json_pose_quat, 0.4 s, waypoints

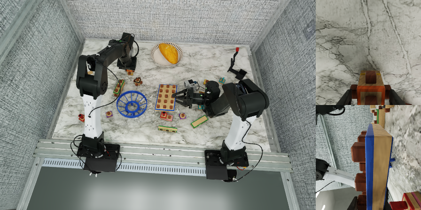R 271 -51 104, 8 99 -10, -9 -10 -99, 27. L 483 216 54, 29 0 -96, -5 -100 -1, 45. Camera -173 11 865, 46 3 -89, 6 -100 0
{"right": {"position": [0.271, -0.051, 0.104], "rotation": [0.669, -0.741, 0.060, -0.001], "gripper": 0.027}, "left": {"position": [0.483, 0.216, 0.054], "rotation": [0.003, -0.989, 0.026, -0.147], "gripper": 0.045}}

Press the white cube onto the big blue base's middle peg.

{"right": {"position": [0.325, -0.029, 0.139], "rotation": [0.652, -0.689, -0.199, -0.246], "gripper": 0.000}, "left": {"position": [0.448, 0.292, 0.089], "rotation": [0.024, -0.979, -0.078, -0.188], "gripper": 0.051}}
